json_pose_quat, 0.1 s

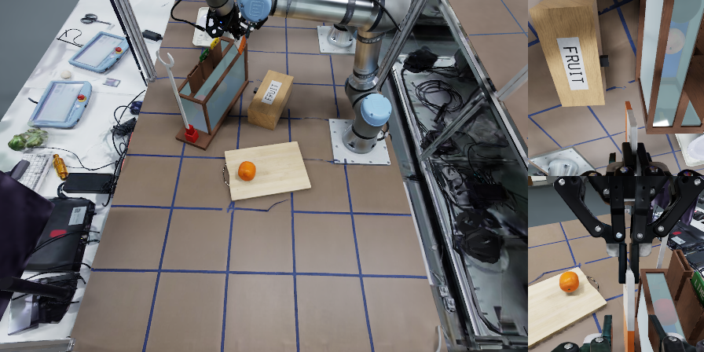R 528 156 375, 32 79 -52, 93 -37 1, 34. L 548 206 398, -18 -47 -87, 93 -37 0, 6. Camera 457 1128 1017, -2 -49 -87, -100 -2 4
{"right": {"position": [0.528, 0.156, 0.375], "rotation": [0.271, -0.720, -0.491, -0.410], "gripper": 0.034}, "left": {"position": [0.548, 0.206, 0.398], "rotation": [0.146, 0.799, 0.542, -0.214], "gripper": 0.006}}

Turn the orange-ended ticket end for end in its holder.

{"right": {"position": [0.532, 0.168, 0.367], "rotation": [0.274, -0.719, -0.492, -0.407], "gripper": 0.000}, "left": {"gripper": 0.000}}
